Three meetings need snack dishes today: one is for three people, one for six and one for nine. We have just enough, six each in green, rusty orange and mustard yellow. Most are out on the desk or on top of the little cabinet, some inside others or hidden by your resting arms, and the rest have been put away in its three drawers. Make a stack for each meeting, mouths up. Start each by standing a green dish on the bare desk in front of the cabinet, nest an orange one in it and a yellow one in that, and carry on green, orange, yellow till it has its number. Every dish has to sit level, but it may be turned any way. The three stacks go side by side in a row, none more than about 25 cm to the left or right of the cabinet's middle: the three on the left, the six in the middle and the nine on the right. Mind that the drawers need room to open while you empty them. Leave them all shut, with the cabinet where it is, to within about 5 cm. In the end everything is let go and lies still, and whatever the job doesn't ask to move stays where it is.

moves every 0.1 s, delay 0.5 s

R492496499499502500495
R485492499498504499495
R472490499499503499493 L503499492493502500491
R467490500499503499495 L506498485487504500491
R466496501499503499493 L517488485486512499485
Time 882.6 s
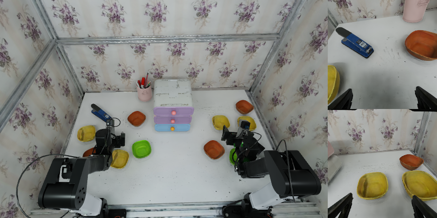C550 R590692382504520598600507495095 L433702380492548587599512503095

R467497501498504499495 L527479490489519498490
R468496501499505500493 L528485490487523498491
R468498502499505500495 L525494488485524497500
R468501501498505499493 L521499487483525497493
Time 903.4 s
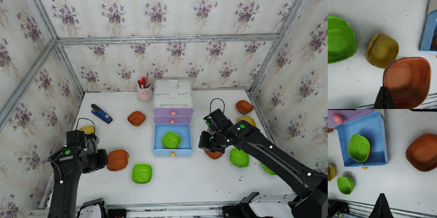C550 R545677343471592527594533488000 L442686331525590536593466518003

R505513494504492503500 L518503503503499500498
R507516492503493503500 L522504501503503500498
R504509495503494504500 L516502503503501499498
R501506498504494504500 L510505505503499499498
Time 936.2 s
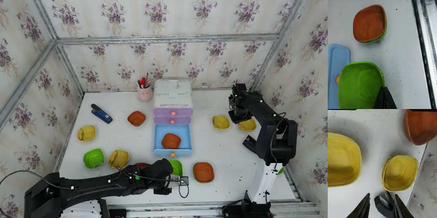C550 R603696394530594518593467519039 L511698317557578526498533406003

L498501500
L499501500
hold
hold
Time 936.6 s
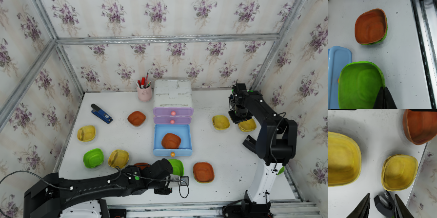C550 R603695394530594518592467519039 L511697317558577527498534406003

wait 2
L501508502501503499498
L503514503503505498498
R503509504501502500500 L502520503503505499498
R505516506501504500500 L503519503502504500498
R507520508502506500500 L504515503501503499498
R508519507502507500500 L504510502
R508516504502506500487 L503509502499502499498
R508514501501505500487 L503508501
R507513499501503500492 L503509501
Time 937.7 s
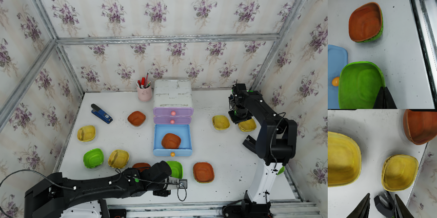C550 R603697394530594517592467519039 L510703317558577526494536407003

R507514498 L502509500
R506514497 L501509500
R506513498 L501509500
R505511499500502500500 L502507500
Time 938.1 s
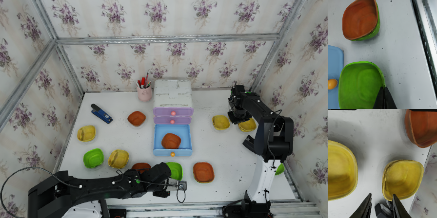C550 R604702396530594517593467515027 L510706317558577526493536407003

R505508499 L502505501
R504507499 L502503501
R503505499 L502503500
R503503499 L501504500
